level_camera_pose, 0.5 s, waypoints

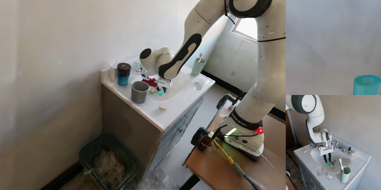R 225 651 794, 48 85 20, -74 28 61, 47. Camera 579, 10 66 74, 99 -15 0
R556663448548585520426528561047

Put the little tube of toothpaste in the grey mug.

R556669450546586520426525563046
